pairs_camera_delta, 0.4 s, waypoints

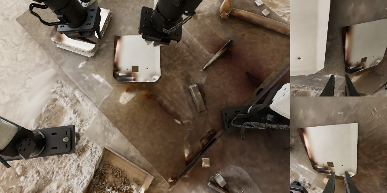R 19 -155 480, -23 18 96, 97 15 20, 16. L -136 -160 483, 28 28 92, 95 5 -30, 17. Camera 516, -1 -21 -98

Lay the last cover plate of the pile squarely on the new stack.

R: position x=+33 y=+16 z=+1 rotation rx=-0.3 ry=-3.3 rz=-4.9 grip=-1 | L: position x=+35 y=+18 z=+0 rotation rx=+2.2 ry=-0.6 rz=-6.8 grip=-1
